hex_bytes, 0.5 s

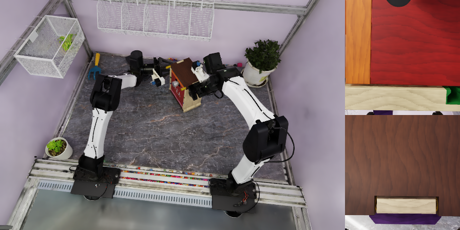R 140 692 534, -24 87 43, 88 1 48, 88. L 7 738 715, 99 2 10, -1 100 -4, 46. Camera 888, 2 87 50, 100 -2 0

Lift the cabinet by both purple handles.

80C8097018008008000147F18056F97FF7F67FF7CB
